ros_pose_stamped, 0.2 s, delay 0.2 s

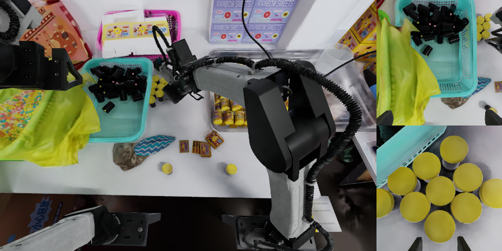R 444 80 46, 34 43 -83, 77 -63 -1, 37. L 281 278 304, 47 0 -88, 0 -100 0, 94. Camera 57 0 554, 44 2 -90, 2 -100 -2
right_pose: {position: {x: 0.4436, y: 0.0799, z: 0.0464}, orientation: {x: -0.866, y: -0.408, z: -0.259, w: 0.128}}
right_gripper: {position: 0.0368}
left_pose: {position: {x: 0.2807, y: 0.2781, z: 0.3044}, orientation: {x: 0.971, y: 0.000, z: 0.241, w: 0.002}}
left_gripper: {position: 0.0940}

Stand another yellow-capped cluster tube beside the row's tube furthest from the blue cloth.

right_pose: {position: {x: 0.4506, y: 0.0883, z: 0.0411}, orientation: {x: -0.867, y: -0.403, z: -0.263, w: 0.126}}
right_gripper: {position: 0.0369}
left_pose: {position: {x: 0.2807, y: 0.2780, z: 0.3046}, orientation: {x: 0.971, y: -0.001, z: 0.241, w: 0.002}}
